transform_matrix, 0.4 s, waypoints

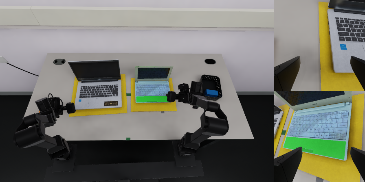R 336 -300 112, 55 46 -70, 19 -88 -43, 80. L 289 391 85, 72 -6 -69, 3 -99 12, 80. Camera -143 -39 1000, 50 -3 -86, -2 -100 2
right matrix: 0.811 0.189 0.554 0.336 -0.107 -0.883 0.457 -0.300 0.576 -0.430 -0.696 0.112; gripper: 0.080
left matrix: 0.691 0.029 0.723 0.289 0.109 -0.992 -0.065 0.391 0.715 0.123 -0.688 0.085; gripper: 0.080

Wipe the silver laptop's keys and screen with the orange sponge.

right matrix: 0.811 0.189 0.554 0.335 -0.107 -0.883 0.457 -0.300 0.575 -0.430 -0.696 0.112; gripper: 0.079
left matrix: 0.672 0.076 0.736 0.274 0.083 -0.996 0.026 0.503 0.736 0.044 -0.676 0.077
